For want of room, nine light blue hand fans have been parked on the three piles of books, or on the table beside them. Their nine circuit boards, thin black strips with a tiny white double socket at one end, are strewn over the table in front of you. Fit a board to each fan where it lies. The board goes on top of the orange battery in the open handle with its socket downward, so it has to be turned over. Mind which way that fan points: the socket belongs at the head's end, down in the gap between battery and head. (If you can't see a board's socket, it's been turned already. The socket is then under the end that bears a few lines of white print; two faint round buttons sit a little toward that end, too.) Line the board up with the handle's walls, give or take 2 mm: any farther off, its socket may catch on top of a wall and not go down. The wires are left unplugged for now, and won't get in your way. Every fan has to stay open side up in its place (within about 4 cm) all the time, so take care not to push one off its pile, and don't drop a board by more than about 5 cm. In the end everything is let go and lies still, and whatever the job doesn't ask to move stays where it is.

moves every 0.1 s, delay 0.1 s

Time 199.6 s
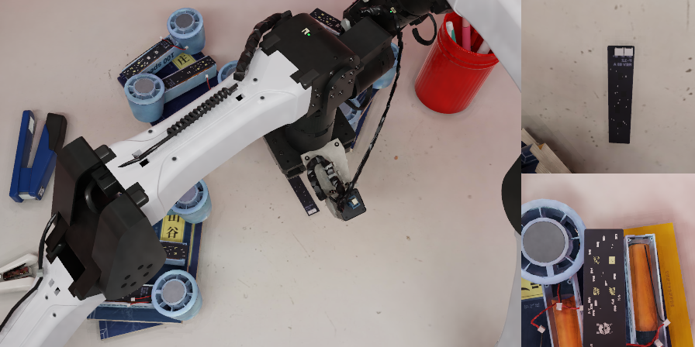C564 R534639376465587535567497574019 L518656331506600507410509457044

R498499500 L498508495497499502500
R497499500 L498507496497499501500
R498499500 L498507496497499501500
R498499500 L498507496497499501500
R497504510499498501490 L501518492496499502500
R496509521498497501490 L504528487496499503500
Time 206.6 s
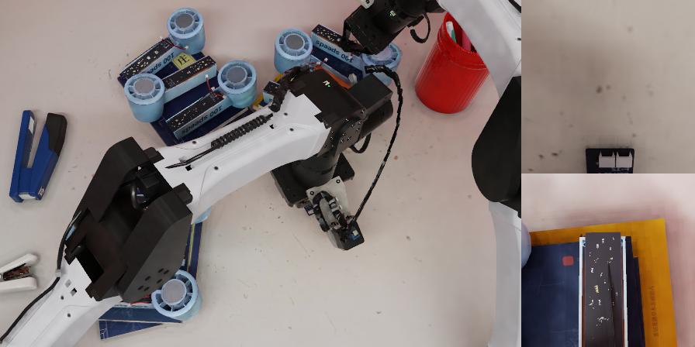C564 R537653385464589527564502577029 L520677327500600501410501456019

R497455489509496506540 L493460498500489478490
R493458479509491510540 L497454503501487473490
R489471469507487513525 L502452507503487470490
R487481468507485515505 L503454505503487469490
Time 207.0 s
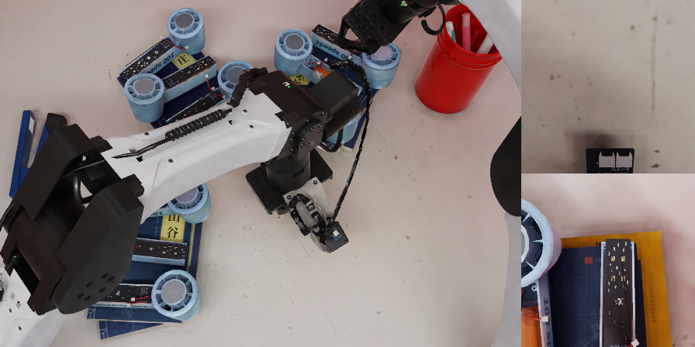C564 R537642381459585532561500580069 L514672323514599497416510447019

R485486468507485517500 L504456503502488469490
R483486469508484518500 L504457503501489469490
R482483469510484518500 L504456504500489469490
R481482468512484519500 L503455503499489469490
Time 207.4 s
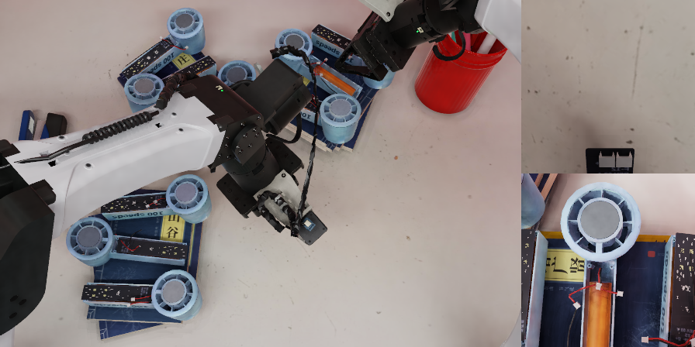C564 R534640369444578527550506587072 L509665320536593498427526437019

R482482467512484519500 L502454502498490469490
R482482467512484519500 L501454500498490470490
R481483467512485520500 L500453500497491470490
R479485465512484520500 L499453499497491470490
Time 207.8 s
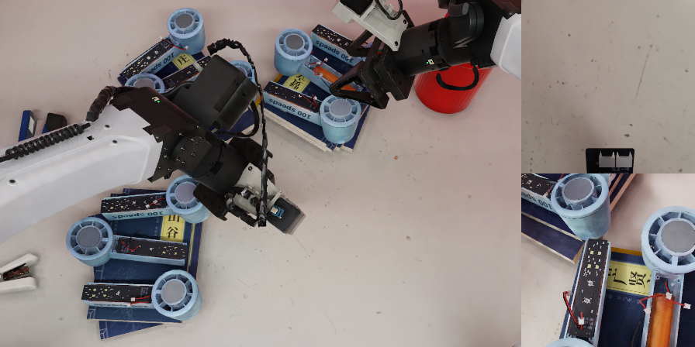C564 R529638357429566523536506593072 L505659318557582498443537426019

R479485464512485520500 L499453499496492469490
R479484464513485520500 L498453498496493469490
R480484463513485520500 L498452498496494469490
R481484463513486520500 L497451498496494470490
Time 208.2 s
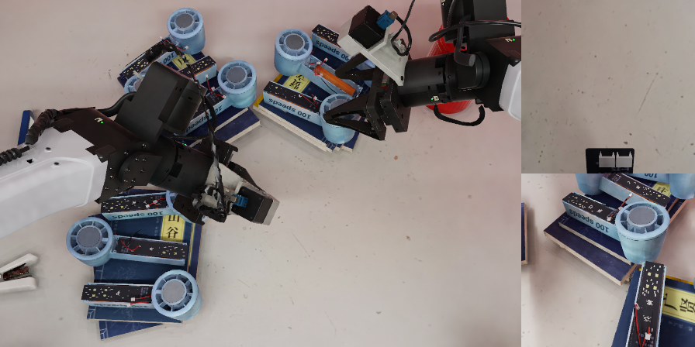C564 R526636346417552519525504597072 L501652315574567499461542418019

R479484463513486521500 L496449497495495470490
R479484461513486521500 L495449497495496470490
R479484462513486521500 L495449496495497470490
R480483462513487521500 L494449495495497470490
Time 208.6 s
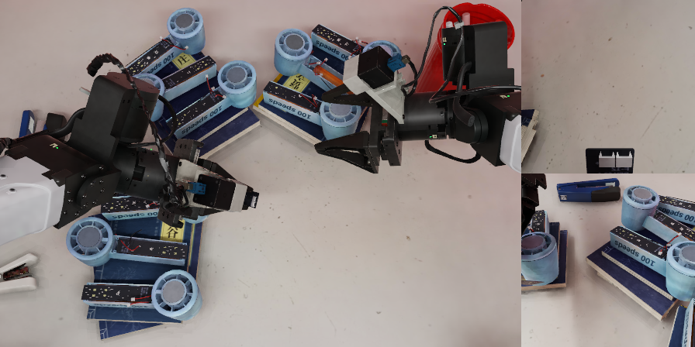C564 R521635334407535513514498599072 L498645313588547500479539411019

R479483462513488521500 L494449494495498471490
R479482462513488521500 L493447495496499471490
R479480463513489521500 L493444495496500471490
R479478465514490521500 L493443494497500471490
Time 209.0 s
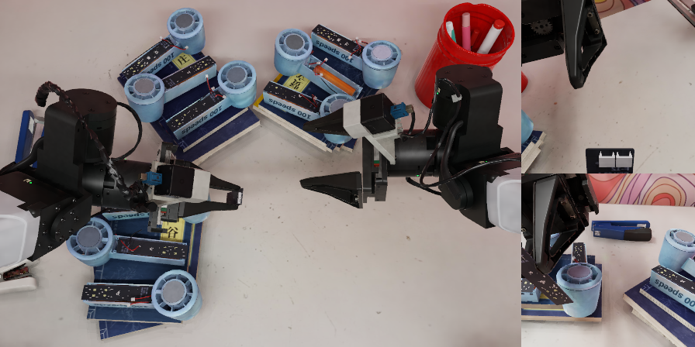C564 R515635322402517506504491600072 L495639310597525500492530405019

R478479468514491521500 L499443493498501472490
R478482473513492519500 L504445494499501473490
R482483478512494517500 L505451496501501477490
R485482485510498512500 L506460497503501484490
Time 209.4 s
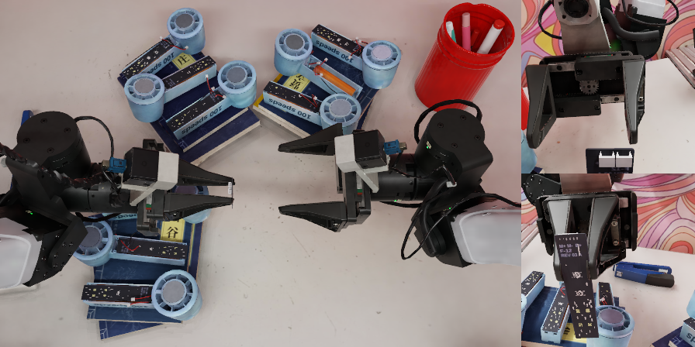C564 R507633313400500496496483598072 L495630309600503500500520402019

R488484491507500508500 L507465497507500489490
R489489496504502505500 L508472498508499492490
R490494500501503503500 L507478501507498494490
R491496503500504502500 L506480504507497495490
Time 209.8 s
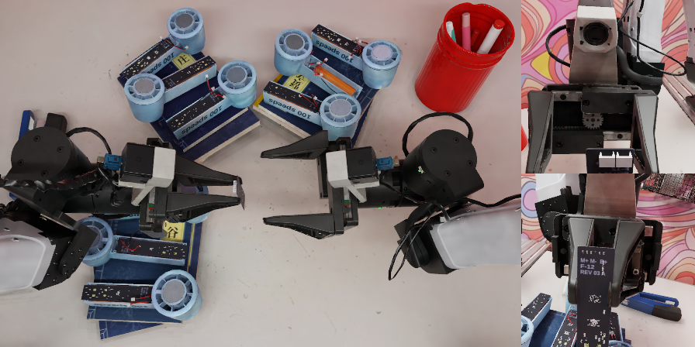C564 R503629309401494492494475597072 L497626307600495497498519402019

R491498504499504502500 L505482507506496495490
R491500503499503501500 L505482508506496495490
R490501503499503501500 L505482508506496495490
R492502504498503500500 L505481508507496495490
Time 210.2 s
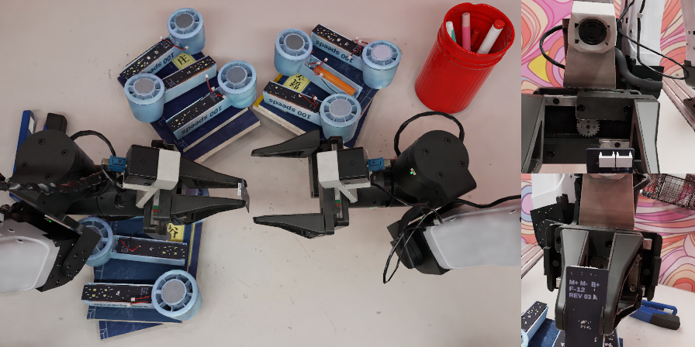C564 R500627309401492492494474596072 L498626306600495496497518402019

R495504505497504500500 L504480508508496495490
R498505505497504500500 L503480508508496495490
R499505504498503500500 L502481508507496496490
R499505503498503500500 L502481508507496496490
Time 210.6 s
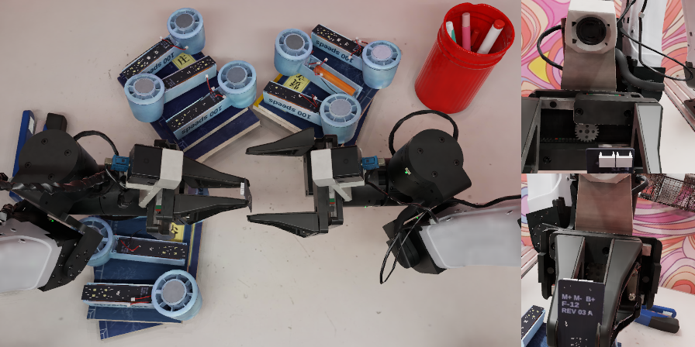C564 R499627309401492492495474596072 L499625306600495496497518402019

R499505503498503500500 L502481508507496496490
R499505503498503500500 L502481507507496496490
R499505503498502500500 L501482507507496496490
R499505502 L501482507507496496490
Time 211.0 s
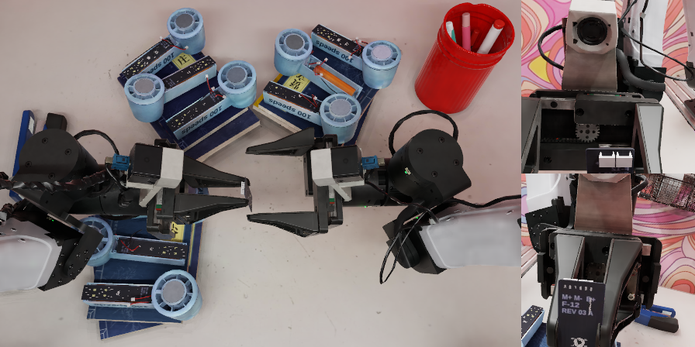C564 R499627309401492493495474596072 L499625306600495497498518402019

R499505502 L501482507507496495490
R499504502 L501481507507496495490
R499504502 L501481507508496495490
R499504502 L501482507507496496490
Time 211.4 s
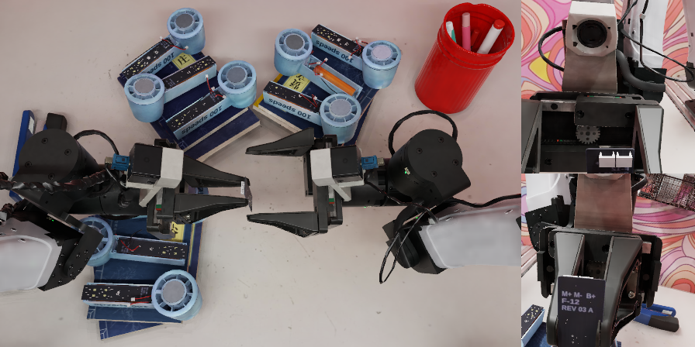C564 R499627310401492493495474597072 L499625306600495497498518402019

R499503502 L501482507507496496490
L501482507507496496490
L501482507507496496490
L501482507507496496490
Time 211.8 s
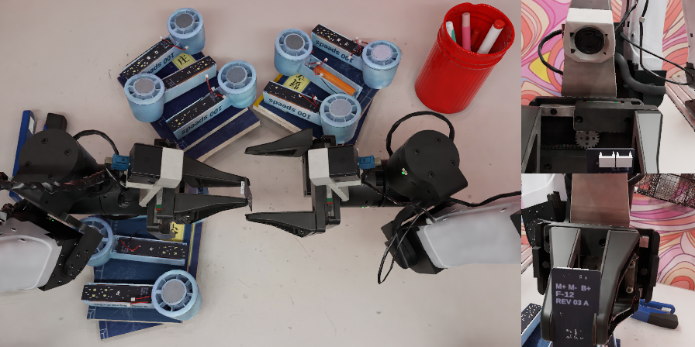C564 R499628310400492494496475597072 L499625307600495497498518402019

L501483505507497496490
L501486503506498497490
L500490500505499497490
L500492500504500498490
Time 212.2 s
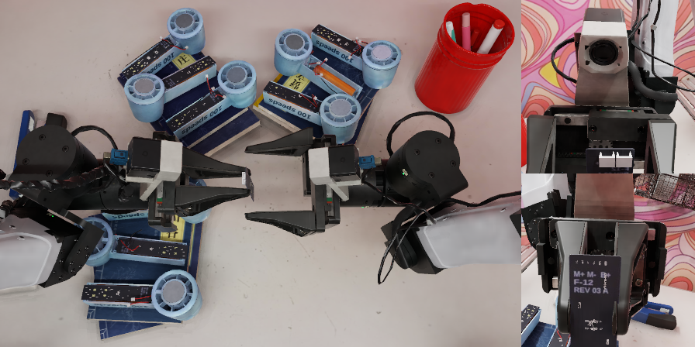C564 R499628310401492494497475597072 L499623308600493499501521402019

L500493499504500498490
L500494499503500498490
L500494499503500499490
L500495499
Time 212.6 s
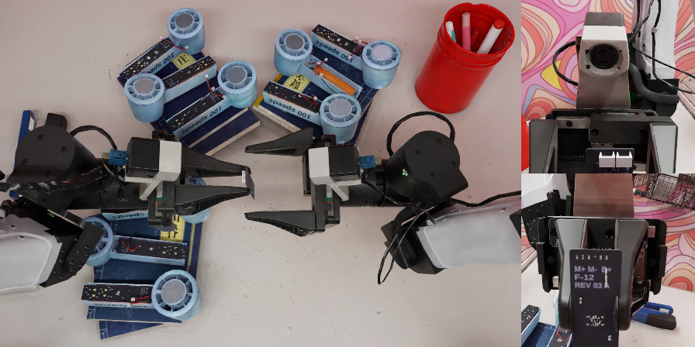C564 R499628310401492495497475597072 L499622308600492499501522402019

L500495499
L500495499
L500495499
L500496499
L500496499
L500496500
L500497500
L500497500
L500498500
L500498499
R500500500500500500460 L500498499
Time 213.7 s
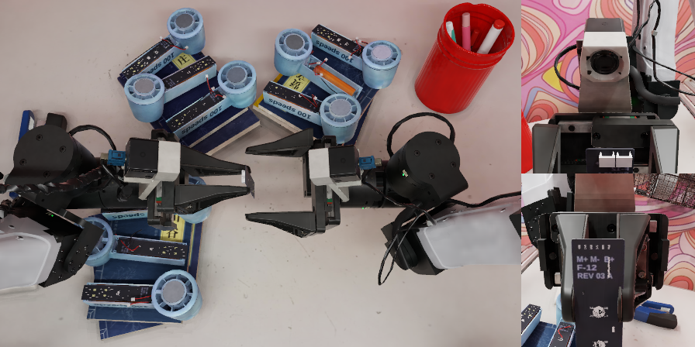C564 R499628310400492495497475597072 L499622308600492499501523403019

R500500500500500500460 L500498500
R500500500500500500460 L500498499
R500500500500500500466 L500498499
R500500500500500500476 L500498499
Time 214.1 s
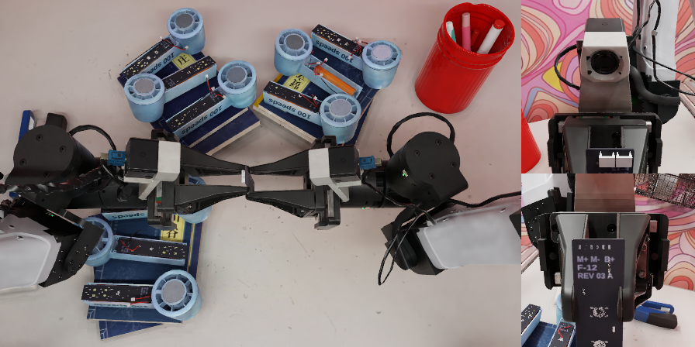C564 R499628310400492495497476597021 L499622308600492500502523403019

R500500500500501500482 L500498498
R500500500500501500482 L500498498
R500500500500501500482 L500498498
L500498498501501499514
L500498498501501499514
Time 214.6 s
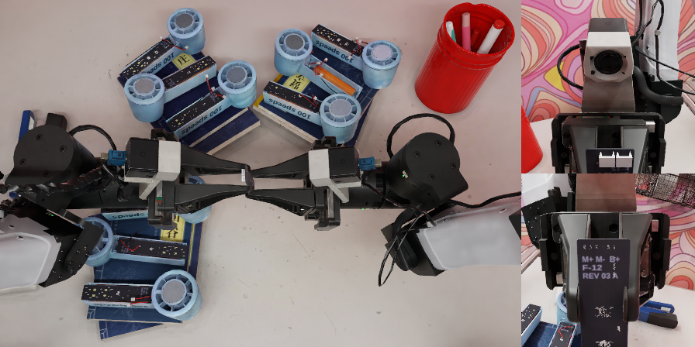C564 R499628310400492495497476597018 L499622309600492500502524403020

L500498498501501499512
L500498498
L500499498
hold
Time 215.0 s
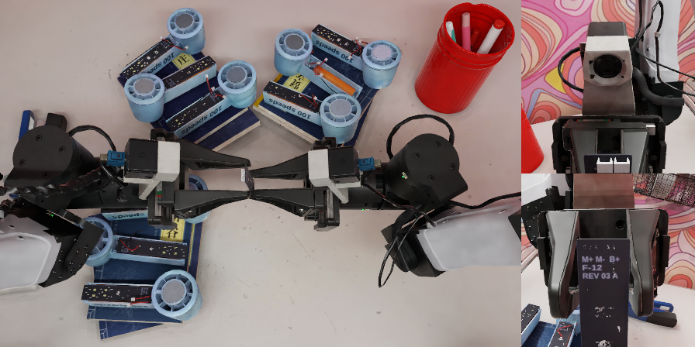C564 R499629310400492496498476597018 L499621308600491500502525403031

R507499501 L492500500
R514499502 L483501501499500500500
R523500511498502493490 L482500500
R530499520496504487490 L483500498
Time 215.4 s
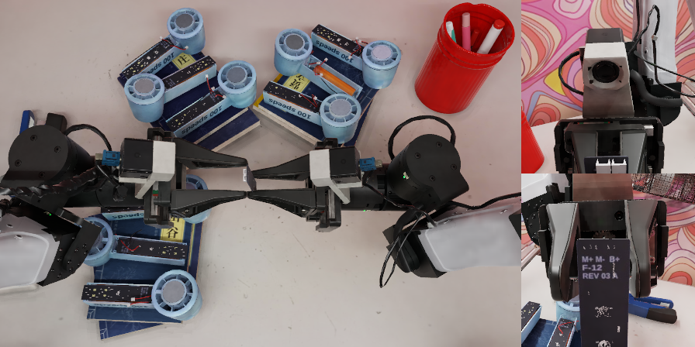C564 R500630311400493497499478597018 L497620309600491500502525403031

R532498526494504482490 L489498494
R529503529491504479490 L492497493
R527514529486504477490 L495497493497501501500
R528522526483504475490 L497498494496501502500
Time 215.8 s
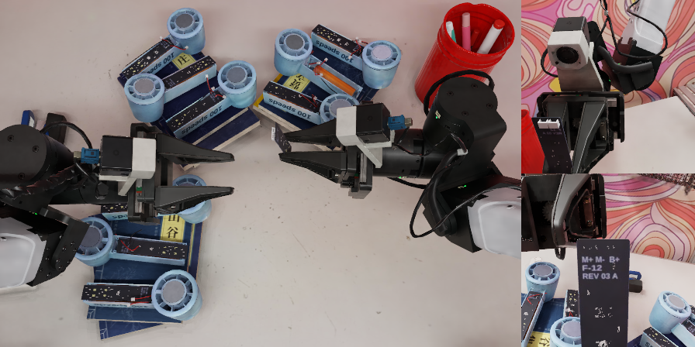C564 R509625322400507507505477597019 L495617308599490499502528404031

R530522524482505475490 L499499496495501502500
R532518524483507476490 L500499497495500502500
R532521524483508476490 L501498499495500502500
R532523523483509477490 L501496500496500502500
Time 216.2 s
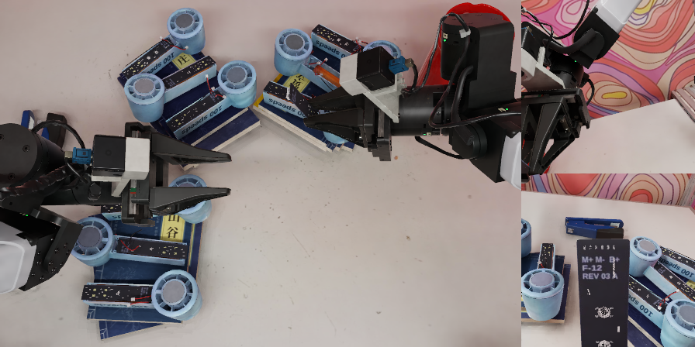C564 R517626334406530514510485598019 L494615306599490499502527404031

R531520524484510478490 L502493501497500501500
R531515525486511478490 L502493501497499501500
R531512527487512479490 L502493500497499501500
R531511529488512479490 L502492501497499501500
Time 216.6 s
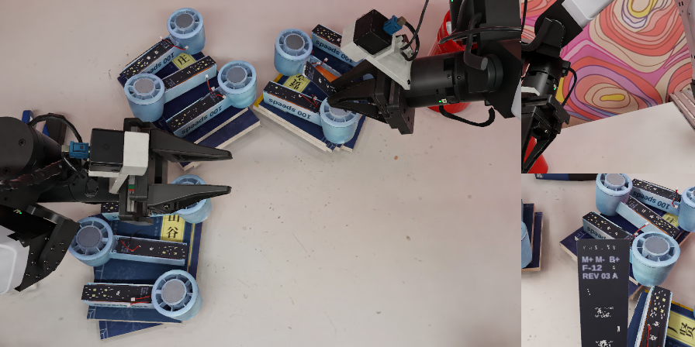C564 R525630344417552519519494598019 L495612306600490498501526404031

R532512530488513480490 L502492502497499501500
R532512531488514480490 L502492503497498501500
R532512531489515480490 L502493502497498501500
R531512530490515481490 L502492502498498501500
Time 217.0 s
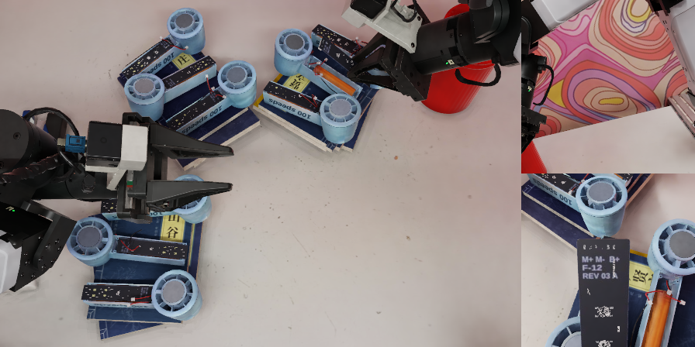C564 R533632356433570524530495595019 L495608305600490498500526403031

R524510519491512487490 L501495503
R521510517492512488490 L501496503
R519510517492511489490 L501497503
R516508521494511489490 L501496503
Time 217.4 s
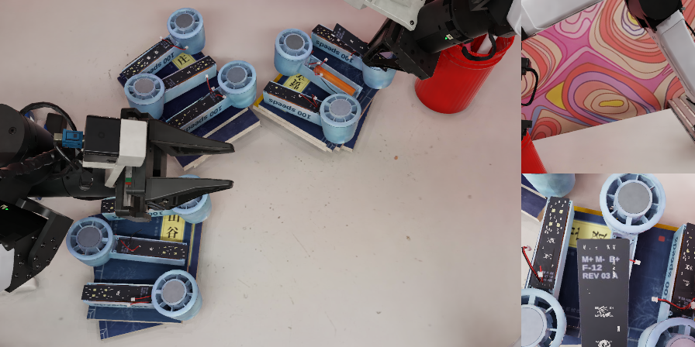C564 R540634363449582527540495592019 L495606305600491498500525403031

R511507514495508493490 L501497503
R509508509495507494490 L500497503
R507508508496507495490 L500498503
R504508510497507496490 L500497503
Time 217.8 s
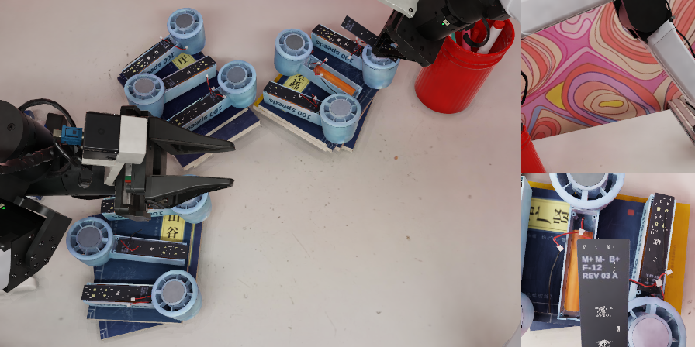C564 R544636368460587528546493588019 L495605305600491498500525403031

R502508509497506497490 L500497503
R500507509497505497490 L500497502
R500506510498505497490 L500497502
R500506509498505497490 L500497502
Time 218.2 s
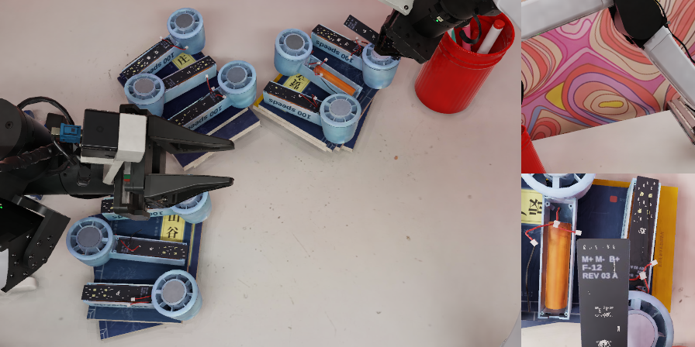C564 R545638371466590529550491586019 L495604304600491498500525403031

R500506506498504498490 L500497503
R499504505498503500490 L500498503
R499502503 L500499503
R498501503 L500499503
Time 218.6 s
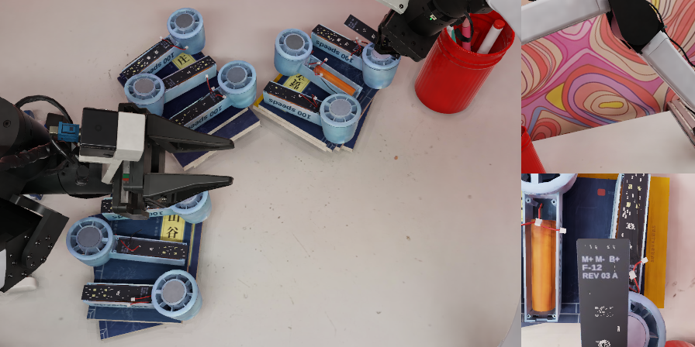C564 R546640372471591529553490584019 L495604304600491498500525403031

R497501502 L500499503
R497501502 L500499503
R497501502 L500499503
R497501502 L500499503
R497501502 L500499502
R497501502
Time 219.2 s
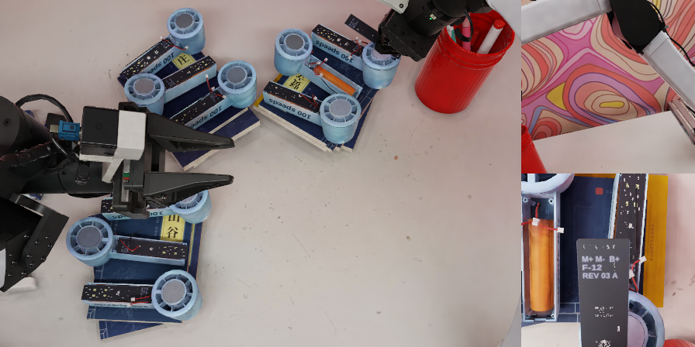C564 R546640373471591529554490584019 L495603305600491499501524403031

R497500501
R497499500
R497499500
R498499500
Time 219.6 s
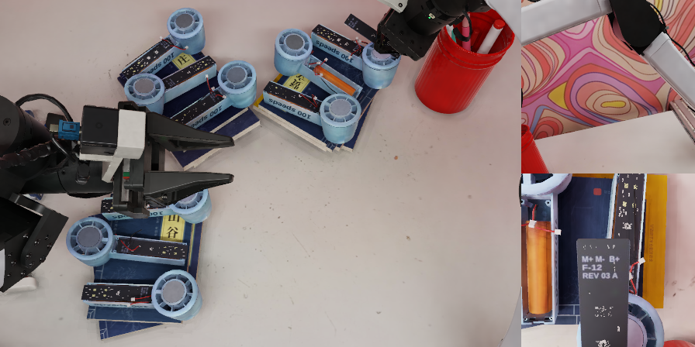C564 R546640373471591529554490584019 L495603305600491500502524403031

R498499500
R497500500
R497499500
R498499500
R498499500
R498500500
R497500500
R497500500
R498500500
R498500500
R497500500
R497500500
R492505489497500501490
R487511479494500500490
R481519475491500499490
R479517478492501499490
R486507486496502499490
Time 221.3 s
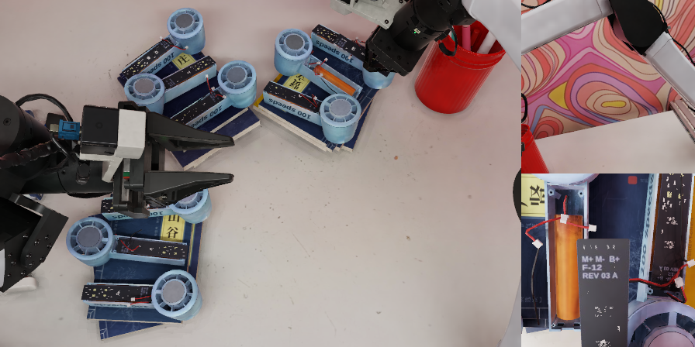C564 R541646368472593522553497584019 L495603305600491500502524403031

R490509493496502499490
R494511498496503498490
R493512501496502498490
R492513501496502498490
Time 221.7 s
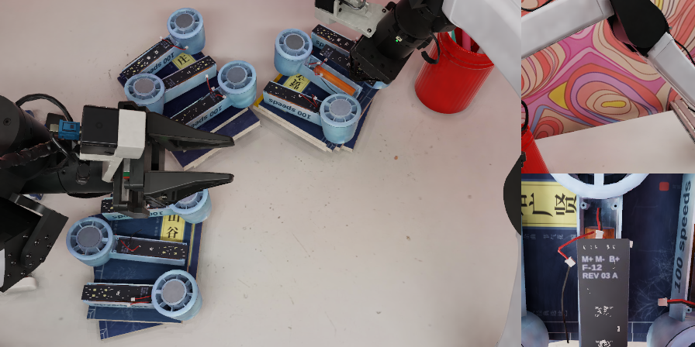C564 R537649366473595518555500584019 L495603305600491500502524403031

R493511500496501499490
R496506500
R497505502
R497505502
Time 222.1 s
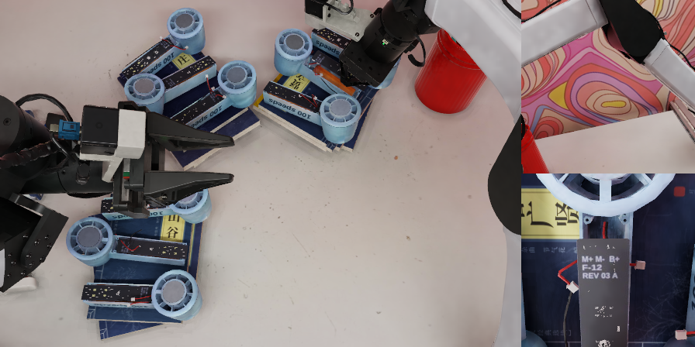C564 R535652367474595515555502583019 L495603305600491500502524403031

R496507502
R495507503
R496504503
R497501503
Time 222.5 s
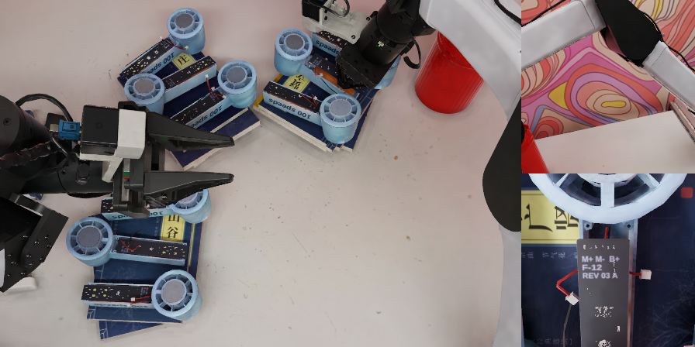C564 R534654367474596514556503583019 L495603305600491500502524403031

R499500503
R499499503
R499499503
R499499503
R499499503
R499499503
R499499503
R499500502
hold
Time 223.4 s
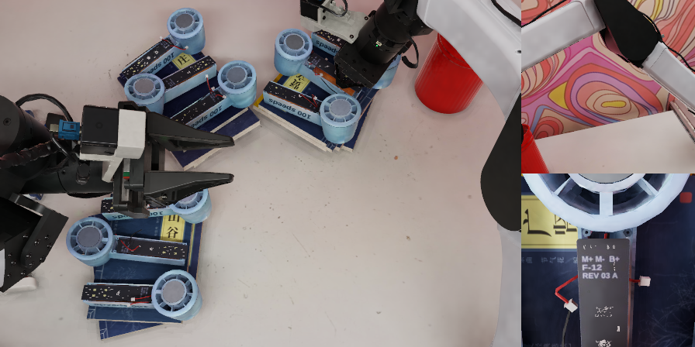C564 R534654367474595515556502583019 L495603305600491500502524403031

hold
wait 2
R500500500500500500514
R500499500500500500511
R500500500500500500509
